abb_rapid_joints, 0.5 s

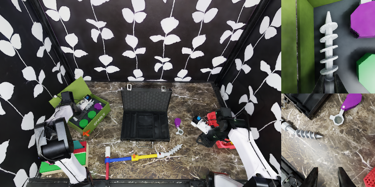R joints -5 67 52 -67 -20 -46, 207 -269 132, 17 32 -93, 66 -74 -13, 32. L joints 18 101 65 -24 8 52, 408 418 75, 50 1 -86, -50 -81 -30, 17. Camera -114 51 893, 64 -1 -77, 0 -100 1
T_ROB_R: MoveAbsJ [-5.3,66.5,51.8,-67.0,-19.7,-45.8], vmax, fine, tool0;
T_ROB_R: g_MoveTo 32.2;
T_ROB_L: MoveAbsJ [18.4,101.3,65.4,-24.3,8.5,52.2], vmax, fine, tool0;
T_ROB_L: g_MoveTo 16.8;

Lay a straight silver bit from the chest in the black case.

T_ROB_R: g_MoveTo 33.0;
T_ROB_L: MoveAbsJ [14.5,87.4,66.6,-41.2,6.2,44.6], vmax, fine, tool0;
T_ROB_L: g_MoveTo 0.0;
